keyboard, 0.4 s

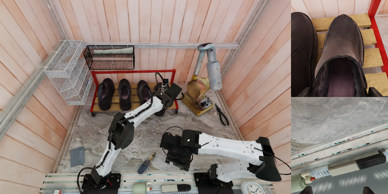R 155 740 171, -7 98 -16, 93 1 -36, 60. L 115 675 569, -2 64 77, 100 6 -2, 67. Camera 871, 1 77 64, 100 -1 0

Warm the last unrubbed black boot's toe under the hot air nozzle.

R> x1 L> f2 x41
